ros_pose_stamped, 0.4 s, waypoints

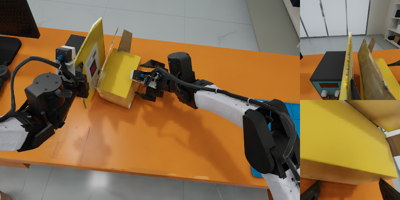R 533 9 63, 46 76 -47, 81 -13 58, 91. L 457 188 194, 99 -12 -12, -12 -99 -1, 5. Camera 1 1 705, 57 -4 -82, 4 -100 7
right_pose: {position: {x: 0.5330, y: 0.0094, z: 0.0633}, orientation: {x: -0.553, y: -0.655, z: -0.509, w: 0.081}}
right_gripper: {position: 0.0913}
left_pose: {position: {x: 0.4572, y: 0.1884, z: 0.1941}, orientation: {x: 0.746, y: -0.050, z: 0.664, w: 0.035}}
left_gripper: {position: 0.0047}

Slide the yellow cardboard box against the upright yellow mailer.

right_pose: {position: {x: 0.5257, y: 0.0379, z: 0.0567}, orientation: {x: -0.546, y: -0.664, z: -0.503, w: 0.088}}
right_gripper: {position: 0.0917}
left_pose: {position: {x: 0.4531, y: 0.1915, z: 0.1786}, orientation: {x: 0.755, y: -0.058, z: 0.652, w: 0.027}}
left_gripper: {position: 0.0000}
